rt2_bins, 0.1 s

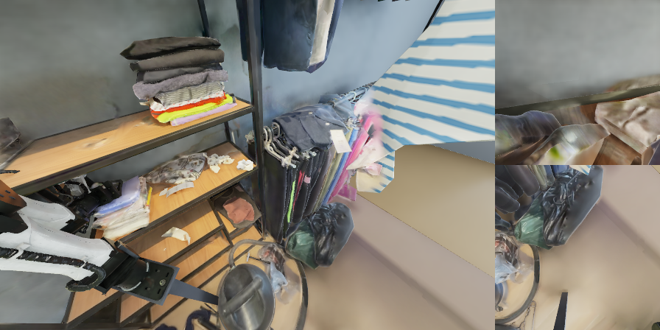R 271 -445 599, 47 0 -88, 1 -100 1, 94. L 207 662 407, 86 42 -28, 47 -88 12, 83. Camera -4 25 768, 71 23 -67, 21 -97 -11

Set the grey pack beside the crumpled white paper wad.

0 128 128 128 128 128 128 0 128 127 128 128 128 127 26
